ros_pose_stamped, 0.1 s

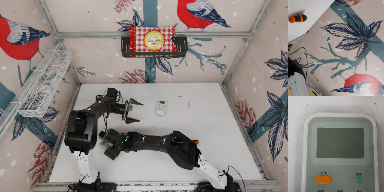R 222 249 14, 25 49 -84, 89 -45 0, 89. L 353 89 170, -7 -97 -22, 68 -21 70, 89. Camera -126 70 885, 64 -1 -77, -1 -100 0
right_pose: {position: {x: 0.2222, y: 0.2494, z: 0.0144}, orientation: {x: -0.814, y: -0.505, z: -0.245, w: 0.149}}
right_gripper: {position: 0.0891}
left_pose: {position: {x: 0.3528, y: 0.0893, z: 0.1702}, orientation: {x: 0.735, y: 0.266, z: -0.254, w: 0.569}}
left_gripper: {position: 0.0889}

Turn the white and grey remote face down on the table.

right_pose: {position: {x: 0.2247, y: 0.2513, z: 0.0145}, orientation: {x: -0.814, y: -0.501, z: -0.253, w: 0.149}}
right_gripper: {position: 0.0902}
left_pose: {position: {x: 0.3530, y: 0.0892, z: 0.1702}, orientation: {x: 0.736, y: 0.266, z: -0.254, w: 0.569}}
left_gripper: {position: 0.0882}
